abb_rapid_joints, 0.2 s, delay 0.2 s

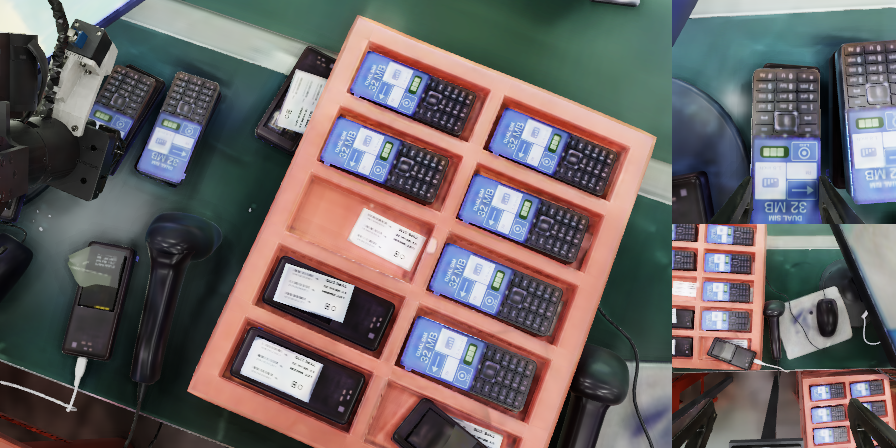R joints -13 77 98 -83 -5 -11, 277 -248 322, 48 -2 -88, -2 -100 1, 93. L joints 14 118 77 -24 8 15, 464 295 37, 45 -2 -89, -5 -100 0, 46. Camera 282 -24 815, 23 8 -97, 34 -94 0
T_ROB_R: MoveAbsJ [-12.9,76.9,98.2,-83.2,-5.0,-10.8], vmax, fine, tool0;
T_ROB_R: g_MoveTo 93.2;
T_ROB_L: MoveAbsJ [14.5,117.8,77.4,-24.0,7.7,15.2], vmax, fine, tool0;
T_ROB_L: g_MoveTo 45.9;

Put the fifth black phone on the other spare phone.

T_ROB_L: MoveAbsJ [14.5,117.8,77.4,-23.9,7.7,15.2], vmax, fine, tool0;
T_ROB_L: g_MoveTo 57.6;
